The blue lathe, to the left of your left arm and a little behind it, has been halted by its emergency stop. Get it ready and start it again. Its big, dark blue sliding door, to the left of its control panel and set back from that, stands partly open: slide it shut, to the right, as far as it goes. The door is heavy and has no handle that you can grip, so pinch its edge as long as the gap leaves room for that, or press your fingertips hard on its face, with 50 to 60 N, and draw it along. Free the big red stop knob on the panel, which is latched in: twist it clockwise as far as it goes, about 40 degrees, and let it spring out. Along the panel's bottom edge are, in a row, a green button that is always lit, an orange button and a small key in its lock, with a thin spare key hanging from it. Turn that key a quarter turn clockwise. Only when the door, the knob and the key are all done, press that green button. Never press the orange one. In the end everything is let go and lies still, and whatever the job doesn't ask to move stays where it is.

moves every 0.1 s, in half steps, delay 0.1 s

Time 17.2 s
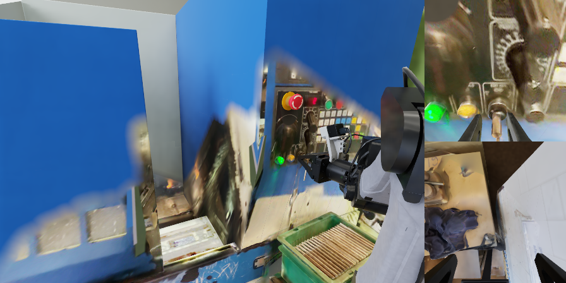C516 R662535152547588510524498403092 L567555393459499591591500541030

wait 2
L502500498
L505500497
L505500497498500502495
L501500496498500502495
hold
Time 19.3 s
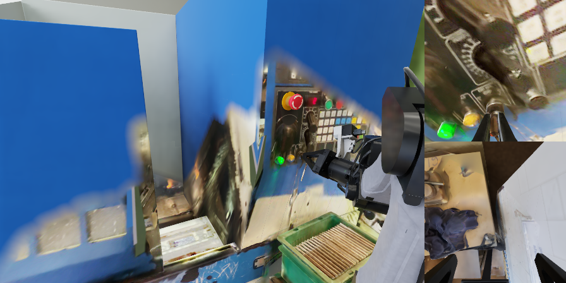C516 R662535152547588510524498403092 L569554393463499593578553532011

L494504499435496659490
L492502498439494648490
L492502498453494616490
L490500498466494587490
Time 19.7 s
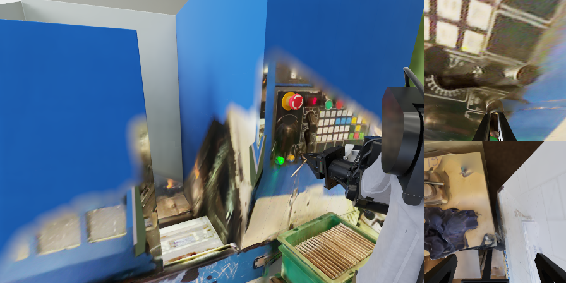C516 R662535152547588510524498403092 L570555393465500594520598508011

L490498498479492555490
L490496498489492532490
L490496498493492521490
L490496498496492518490
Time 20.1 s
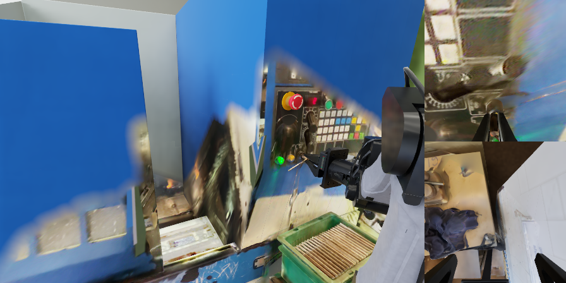C516 R662535152547588510524498403092 L570555393466501594497600498011

L490496498497492514490
L490496498497492512490
L490496498498492510490
L490496498501492506490
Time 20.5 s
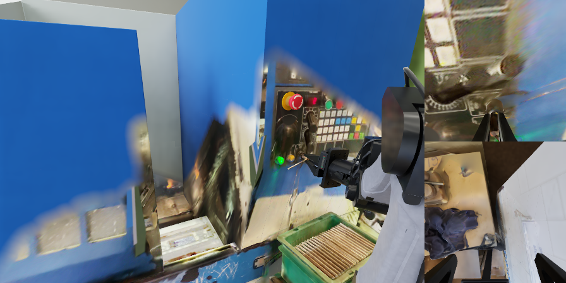C516 R662535152547588510524498403092 L570555393466501594492600496011

L492496498501494504490
L492496498
L492496498
L492496498503496497490
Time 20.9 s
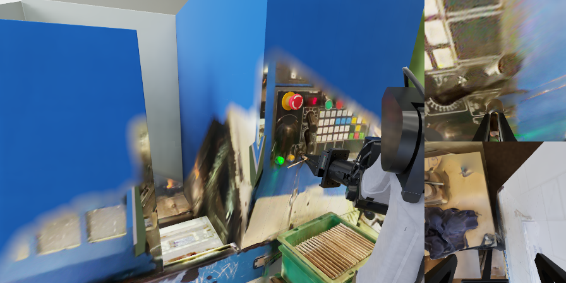C516 R662535152547588510524498403092 L570555393465500594488599495011

L492496498503496497490
L492496498503496497517
L492496498503496497517
L494496499503498495514
L509496504504506493500
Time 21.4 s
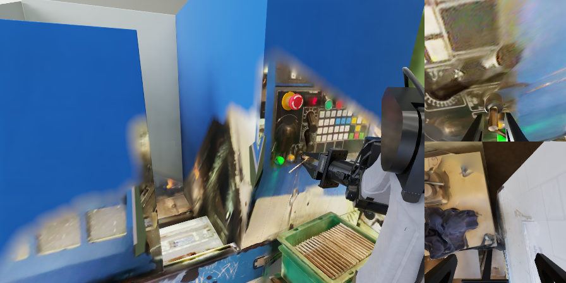C516 R662535152547588510524498403092 L568555392460500591486599494026

L515496507504510493500
L515496507504510493500
L522496486504510491500
L528496465504508491500
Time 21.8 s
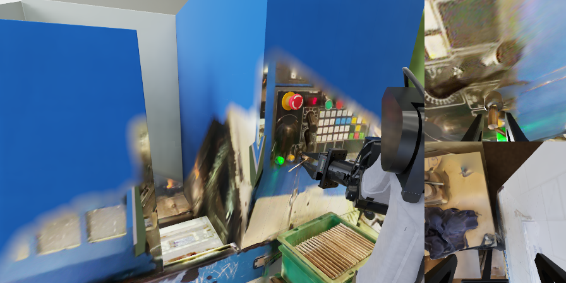C516 R662535152547588510524498403092 L567555392459500591487599494027

L520498441507508485500
L501502422506504481500
L439506425511498468473
L396508433514496456473
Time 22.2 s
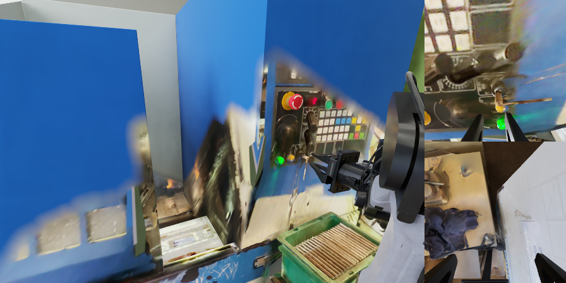C516 R662535152547588510524498403092 L570553383464498593496600501018

L366516441519496445491
L362522450518502438500
L374532461516510438500
L384540469515520436500
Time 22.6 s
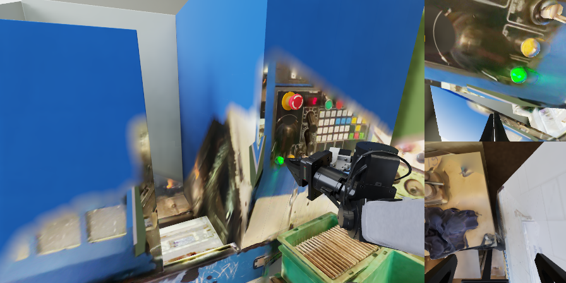C516 R662535152547588510524498403092 L544549371453492588523595521000

L394552488509530434500
L401554502508540430500
L410550527508554428500
L416530546515562427500
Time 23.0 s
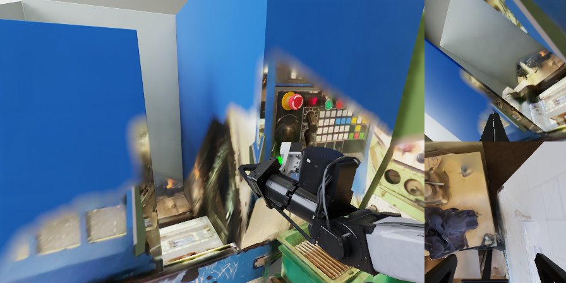C516 R662535152547588510524498403092 L514553363445498583548581534000

L416488563527564434500
L415448569537564445500
L411434568539560454500
L400440561535556455500
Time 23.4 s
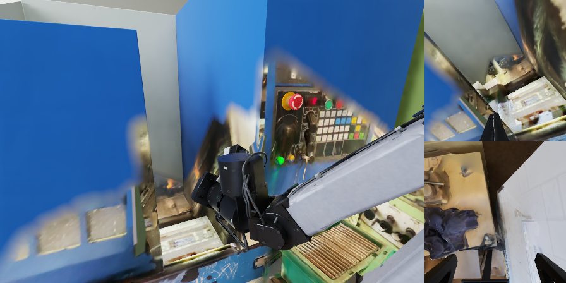C516 R662535152547588510524498403092 L491562370462513592581552526000

L393460554528552451500
L388476548522548448500
L387486544519546445500
L386494542515544442500
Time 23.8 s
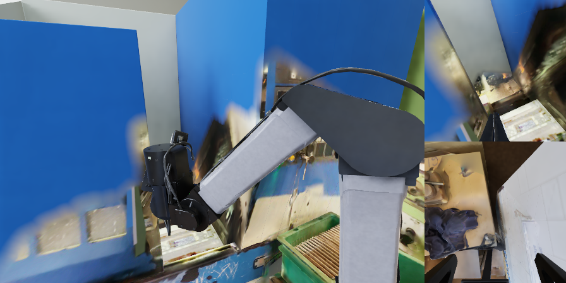C516 R662535152547588510524498403092 L467556378482505598595528516000

L405502548510538447500
L422506552506532454500
L455510551502524464500
L472516549498516471500
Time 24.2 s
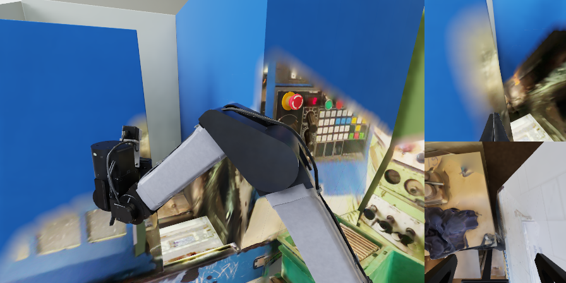C516 R662535152547588510524498403092 L448554386497498600600509503000

L490524533495510476500
L502526525494508482500
L506530518493508484500
L503530513495506487500
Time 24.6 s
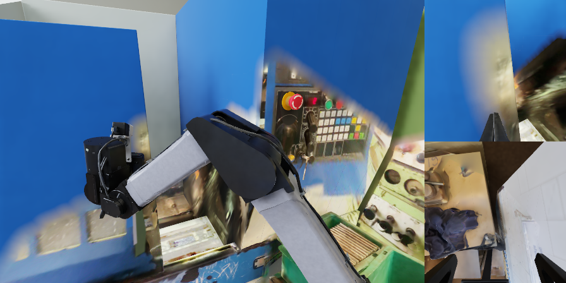C516 R662535152547588510524498403092 L445552390499497600600503501000

L503530513495506487500
L503528513494506488500
L504526511496506489500
L505518507497504493500
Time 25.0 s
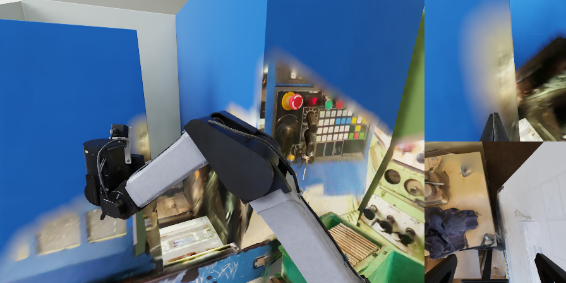C516 R662535152547588510524498403092 L445555390501498600600500499000

L503508503
hold
hold
hold
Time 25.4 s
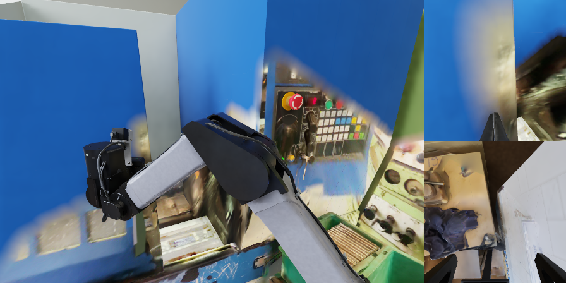C516 R662535152547588510524498403092 L446557391502499600600497498000

L497498503
L494500507
L493500511
L493502513
L494510519498498498500
L492518525497494495500
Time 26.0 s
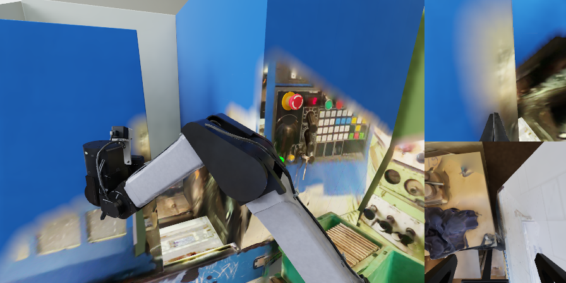C516 R662535152547588510524498403092 L445556392504499600600498496000

L496536546494488490500
L499552569493482486500
L516572602488482481500
L533594633485482476500
L559602655482488473500
L583612677480494473500
L603614686480502473500
L623616696478510470500
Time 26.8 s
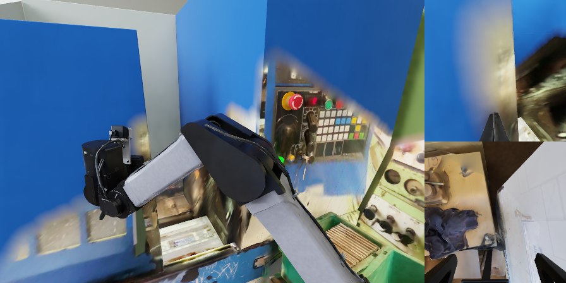C516 R662535152547588510524498403092 L445555392504499600600498496000

L623614696478512470500
L623616696478512470500
L500500500500500500500
L500500500500500500500
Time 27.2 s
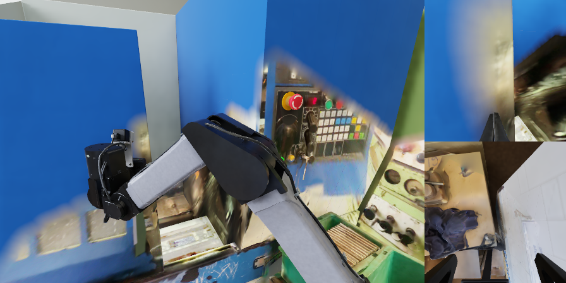C516 R662535152547588510524498403092 L447558392504500600600495496000

L495502511
L495502511
L495504511
L496506509
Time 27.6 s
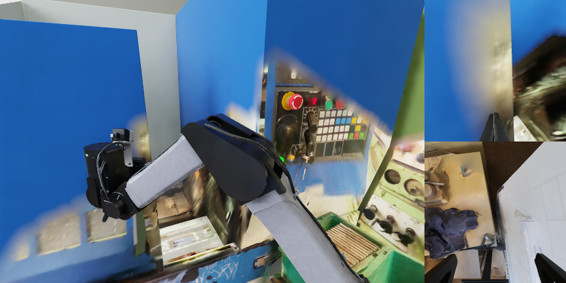C516 R662535152547588510524498403092 L447557392506500600600495494000

L496506509
L496506509
L493506511502494502500
L493506513503492505500
L492506517503492505500
L490506518503492505500
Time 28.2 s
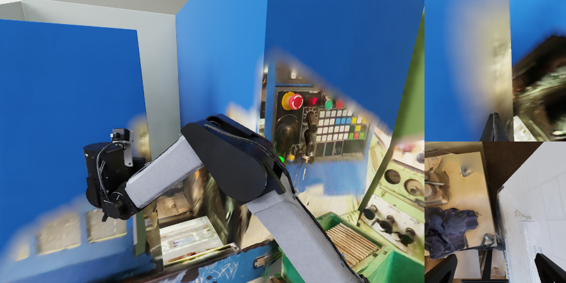C516 R662535152547588510524498403092 L447557392506500600600495494000

L488512526502490502500
L486518534500486500500
L489534557497482495500
L492550578494476490500
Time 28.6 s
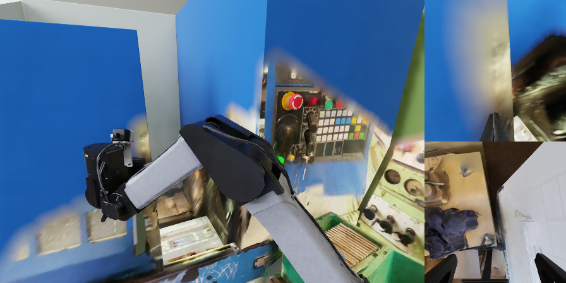C516 R662535152547588510524498403092 L447557392507499600600496493000

L508568609489476485500
L524588639486474480500
L549598661483482478500
L575608683481488477500
L591610693481494475500
L608612701479502475500
L608610701481506475500
L608612701479506475500
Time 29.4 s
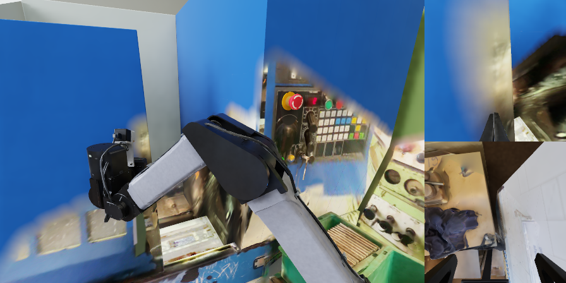C516 R662535152547588510524498403092 L447557392503499600600497497000

L610610702479506475500
L610610700479506475500
L612610700479508475500
L615610699481508475500
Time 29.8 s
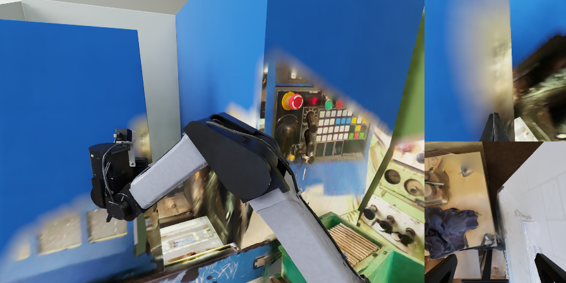C516 R662535152547588510524498403092 L448557392502499600600496498000

L619610699481508475500
L621610698481508475500
L625610697479508475500
L628608695479510475500
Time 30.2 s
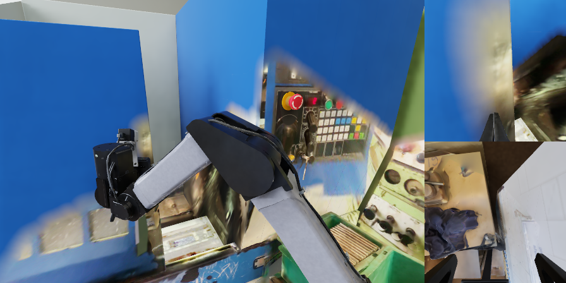C516 R662535152547588510524498403092 L449557393500499600600497500000

L632608696479510475500
L636608693479512477500
L639608692479512477500
L640606688479512477500
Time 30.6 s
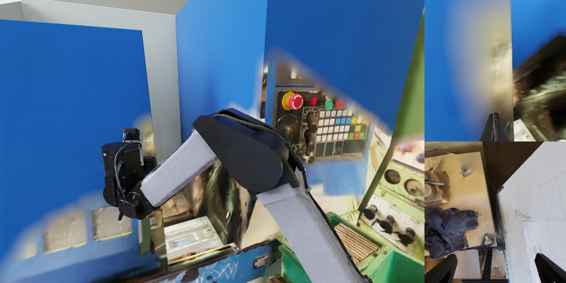C516 R662535152547588510524498403092 L451559393498500600600495502000

L500500500500500500500
L500500500500500500500
L485500494
L485500494
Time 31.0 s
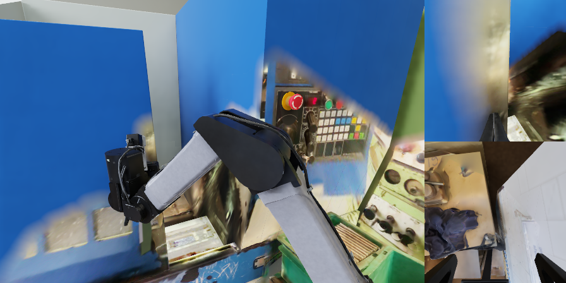C516 R662535152547588510524498403092 L453562394499502600600490501000

L485500494
L487500495
L487500495500494500500
L485500494500494500500
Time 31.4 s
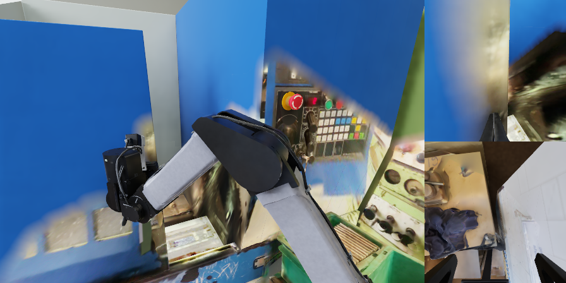C516 R662535152547588510524498403092 L453562394501502600600490499000

L483494484501496504500
L483486474503498507500
L471476481505500513500
L464466494506504518500
L470472495507504516500
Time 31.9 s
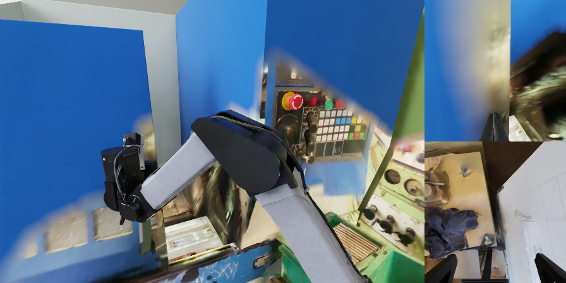C516 R662535152547588510524498403092 L452560393502501600600492498000

L482484496504502509500
L497498495
L499500496
L499500496
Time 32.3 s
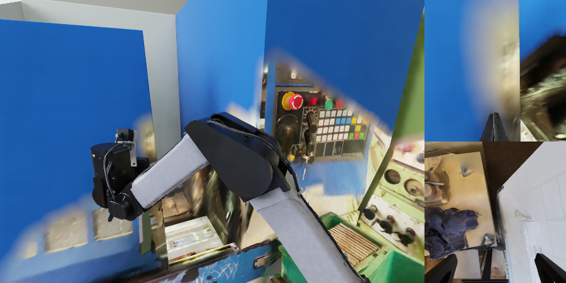C516 R662535152547588510524498403092 L448557393503499600600496497000

L499500496
L499500496
L499500496
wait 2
L498500500
